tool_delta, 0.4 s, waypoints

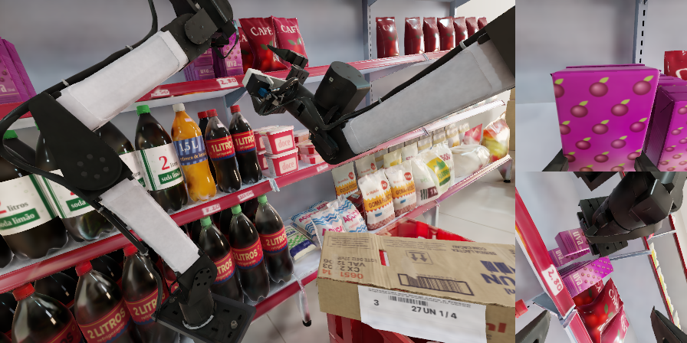R 24 -78 506, -53 -69 49, 60 -71 -36, 91. L -116 -200 601, -39 -15 91, 91 4 40, 41. Camera 813, -5 28 96, 98 19 0

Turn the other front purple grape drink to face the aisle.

R500500500500500500501 L487512511504500507478
